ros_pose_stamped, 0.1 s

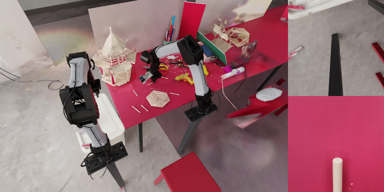R 354 -168 13, 0 -1 -100, 100 10 0, 4. L 269 253 176, -1 0 -100, -22 -97 0, 32. Camera -323 254 836, 56 -28 -78, -46 -89 0
right_pose: {position: {x: 0.3535, y: -0.1676, z: 0.0134}, orientation: {x: 0.671, y: 0.741, z: -0.002, w: 0.003}}
right_gripper: {position: 0.0039}
left_pose: {position: {x: 0.2685, y: 0.2531, z: 0.1763}, orientation: {x: -0.994, y: 0.113, z: 0.005, w: 0.001}}
left_gripper: {position: 0.0323}

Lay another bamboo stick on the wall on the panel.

right_pose: {position: {x: 0.3525, y: -0.1661, z: 0.0444}, orientation: {x: 0.668, y: 0.744, z: 0.006, w: 0.004}}
right_gripper: {position: 0.0000}
left_pose: {position: {x: 0.2683, y: 0.2532, z: 0.1763}, orientation: {x: -0.994, y: 0.113, z: 0.005, w: 0.001}}
left_gripper: {position: 0.0333}
